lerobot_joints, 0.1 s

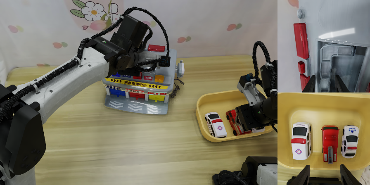R joints -9 55 41 -65 -1 -13, 164 -333 108, 19 -1 -98, 7 -100 3, 52. L joints -43 115 96 -33 -8 67, 402 -35 156, 54 -31 -78, -77 20 -61, 33. Camera -47 25 752, 48 -7 -88, -14 -99 0
{"right_j1.pos": -8.7, "right_j2.pos": 54.9, "right_j3.pos": 41.0, "right_j4.pos": -65.2, "right_j5.pos": -1.1, "right_j6.pos": -13.0, "right_grip.pos": 55, "left_j1.pos": -43.2, "left_j2.pos": 114.9, "left_j3.pos": 95.9, "left_j4.pos": -33.3, "left_j5.pos": -8.3, "left_j6.pos": 67.3, "left_grip.pos": 35}

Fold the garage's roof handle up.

{"right_j1.pos": -8.5, "right_j2.pos": 55.4, "right_j3.pos": 39.0, "right_j4.pos": -60.6, "right_j5.pos": -3.1, "right_j6.pos": -13.4, "right_grip.pos": 56, "left_j1.pos": -43.2, "left_j2.pos": 114.9, "left_j3.pos": 95.9, "left_j4.pos": -33.3, "left_j5.pos": -8.3, "left_j6.pos": 67.3, "left_grip.pos": 35}
